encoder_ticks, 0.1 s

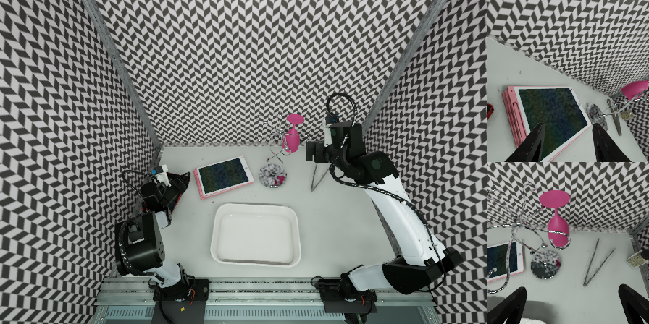R joints 23 84 104 -55 18 10, 383 -195 385, 83 2 -56, 6 -100 4, 90. L joints 20 93 32 49 45 -34, 411 330 168, 89 -42 -14, -23 -70 68, 46. Camera -108 69 910, 63 1 -78, 0 -100 -1
2312,3007,3228,1425,2251,2157,90,2280,3101,2417,2607,2561,1660,46

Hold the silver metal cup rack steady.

2302,3030,3262,1460,2234,2133,91,2271,3119,2436,2598,2575,1684,46
